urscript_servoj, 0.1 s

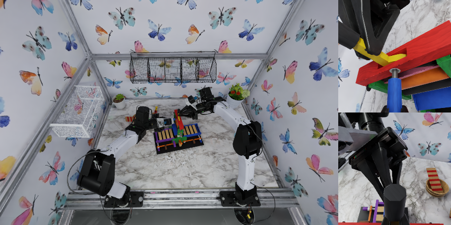R joints 19 121 107 -44 -75 -59, 386 3 247, -19 96 -20, 98 20 3, 9. L joints -20 86 55 4 37 58, 367 67 212, 46 -81 -36, -77 -16 -62, 12. Camera -117 68 881, 63 0 -78, -1 -100 0
servoj([0.3334, 2.1075, 1.8617, -0.7646, -1.3173, -1.0246]) # right
rq_move(230) # right
servoj([-0.3511, 1.5044, 0.9654, 0.0732, 0.6500, 1.0204]) # left
rq_move(223) # left

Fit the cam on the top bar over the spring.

rq_move(255) # right
servoj([-0.3520, 1.5122, 0.9840, 0.0363, 0.6557, 0.9852]) # left
rq_move(255) # left
